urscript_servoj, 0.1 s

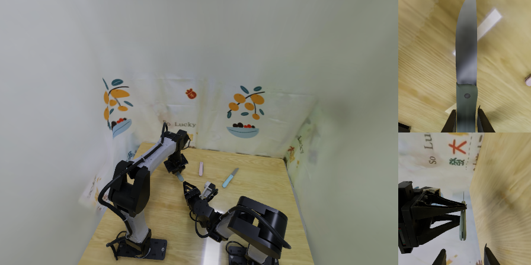R joints 63 99 19 68 28 95, 241 74 109, 81 56 -18, -14 -12 -98, 36. L joints -18 105 84 -72 3 -53, 309 126 106, -5 -3 -100, 59 -81 -1, 20. Camera -67 3 838, 67 4 -74, 8 -100 2
servoj([1.1040, 1.7254, 0.3241, 1.1834, 0.4966, 1.6613]) # right
rq_move(155) # right
servoj([-0.3088, 1.8293, 1.4684, -1.2576, 0.0487, -0.9240]) # left
rq_move(200) # left

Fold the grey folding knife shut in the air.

servoj([1.0648, 1.7451, 0.3557, 1.1818, 0.4445, 1.6525]) # right
rq_move(235) # left
